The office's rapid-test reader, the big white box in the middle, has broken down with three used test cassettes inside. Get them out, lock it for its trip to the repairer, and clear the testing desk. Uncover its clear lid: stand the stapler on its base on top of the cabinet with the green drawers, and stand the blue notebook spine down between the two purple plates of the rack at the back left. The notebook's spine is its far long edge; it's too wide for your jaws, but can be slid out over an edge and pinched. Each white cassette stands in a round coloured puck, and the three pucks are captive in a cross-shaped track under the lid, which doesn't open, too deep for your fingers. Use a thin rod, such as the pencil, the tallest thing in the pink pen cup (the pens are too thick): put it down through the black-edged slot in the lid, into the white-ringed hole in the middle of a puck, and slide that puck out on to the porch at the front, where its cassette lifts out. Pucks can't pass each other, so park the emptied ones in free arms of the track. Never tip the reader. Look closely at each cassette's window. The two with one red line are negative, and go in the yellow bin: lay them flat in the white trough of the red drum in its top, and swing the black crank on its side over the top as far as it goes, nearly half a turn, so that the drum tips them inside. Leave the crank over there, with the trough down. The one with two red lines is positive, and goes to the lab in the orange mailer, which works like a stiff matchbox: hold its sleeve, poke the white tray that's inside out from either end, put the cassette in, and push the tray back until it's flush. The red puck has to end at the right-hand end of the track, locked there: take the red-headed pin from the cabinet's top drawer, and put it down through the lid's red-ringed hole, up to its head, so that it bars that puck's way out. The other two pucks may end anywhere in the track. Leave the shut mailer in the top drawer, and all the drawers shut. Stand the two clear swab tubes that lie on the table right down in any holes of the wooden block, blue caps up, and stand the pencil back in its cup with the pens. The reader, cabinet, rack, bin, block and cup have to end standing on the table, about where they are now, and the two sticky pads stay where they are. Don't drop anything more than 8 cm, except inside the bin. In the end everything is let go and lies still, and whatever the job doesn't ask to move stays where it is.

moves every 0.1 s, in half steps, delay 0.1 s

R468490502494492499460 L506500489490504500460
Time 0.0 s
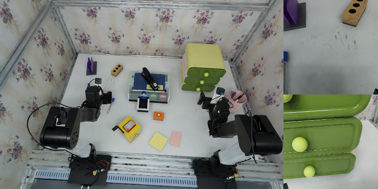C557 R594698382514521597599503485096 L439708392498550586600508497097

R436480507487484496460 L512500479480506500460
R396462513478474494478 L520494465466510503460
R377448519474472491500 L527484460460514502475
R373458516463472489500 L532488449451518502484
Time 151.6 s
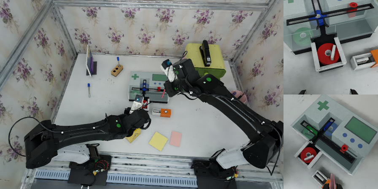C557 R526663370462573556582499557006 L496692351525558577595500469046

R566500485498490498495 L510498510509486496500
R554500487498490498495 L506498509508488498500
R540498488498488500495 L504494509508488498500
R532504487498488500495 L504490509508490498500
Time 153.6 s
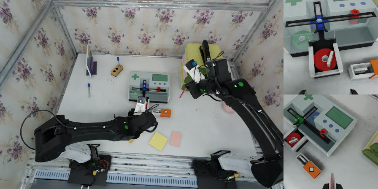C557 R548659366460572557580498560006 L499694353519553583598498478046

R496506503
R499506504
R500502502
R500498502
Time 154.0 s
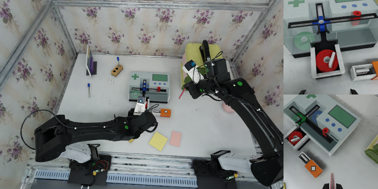C557 R547660366459573555579499561006 L499693353518552583598499479046

hold
R500496502
R500496502
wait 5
L501502506491486498500
L502504512487472495500
L503504516482460493500
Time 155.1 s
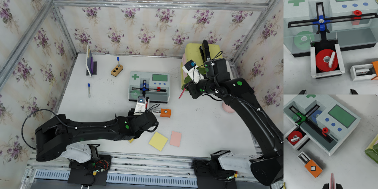C557 R547660366459573555579499561006 L500693354517554583598498481046

L493510516480452494500
L482514514478448494500
L476516511477446497500
L471518510477446497500
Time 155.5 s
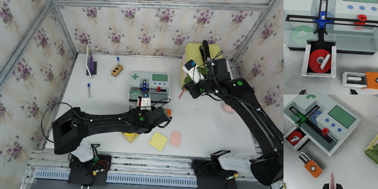C557 R547660366459573555579499561006 L505693357504561579600492501046

L468518513477446498500
L467520511475446499500
L471522506473446497500
L472522504471446498500
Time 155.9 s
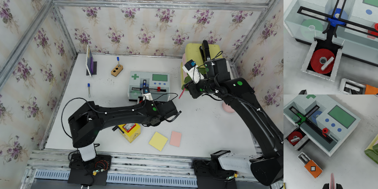C557 R547660366459573555579499561006 L506693360488568573596488526046

L469522500471448498500
L469522496469448500500
L468522494467448500500
L470522494467448500500
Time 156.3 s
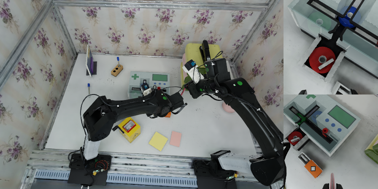C557 R547660366459573555579499561006 L507694364477576561586486550046

L468522492465446501500
L467520490466446503500
L467518488466448503500
L466516482471462506500
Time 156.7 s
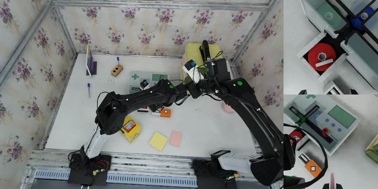C557 R547660366459573555579499561006 L509695367469583546570488570046

L462514475477476509500
L463522487482486510500
L468532504486492509500
L469542520487494509500
